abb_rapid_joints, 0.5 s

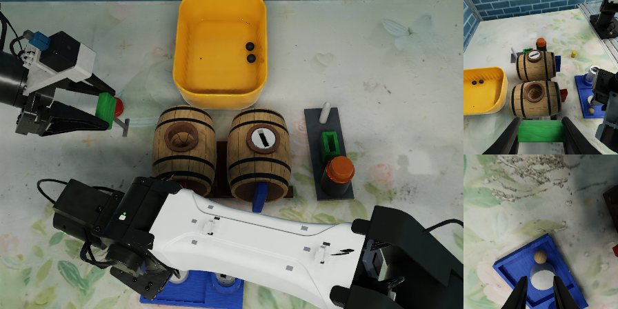R joints 68 127 103 -59 6 9, 195 111 53, 14 7 -99, 84 -53 8, 28. L joints 1 107 94 -81 58 99, 343 169 221, -1 -85 -53, -99 7 -8, 44. Camera 11 4 730, 46 0 -89, 0 -100 0
T_ROB_R: MoveAbsJ [67.6,126.8,103.5,-58.9,6.5,8.6], vmax, fine, tool0;
T_ROB_R: g_MoveTo 27.7;
T_ROB_L: MoveAbsJ [1.5,107.3,94.4,-80.6,57.9,99.4], vmax, fine, tool0;
T_ROB_L: g_MoveTo 43.7;

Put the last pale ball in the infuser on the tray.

T_ROB_R: MoveAbsJ [67.7,127.7,104.4,-58.3,6.9,8.5], vmax, fine, tool0;
T_ROB_R: g_MoveTo 27.8;
T_ROB_L: g_MoveTo 0.0;
